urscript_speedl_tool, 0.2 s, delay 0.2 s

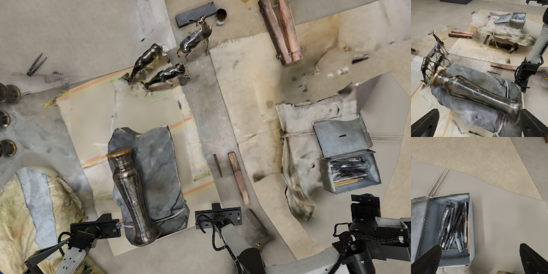R 549 638 -284, 72 68 11, 17 -1 -99, 93. L -306 530 -348, 74 48 48, 54 1 -84, 93. Camera 849, 4 100 -8, 100 -4 0

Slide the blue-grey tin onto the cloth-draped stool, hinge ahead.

speedl(in_tool([0.002, 0.003, 0.000, 0.00, 0.00, 0.00]), a=5) # right
rq_move(0) # right
speedl(in_tool([0.000, 0.000, 0.000, 0.00, 0.00, 0.00]), a=5) # left
rq_move(0) # left
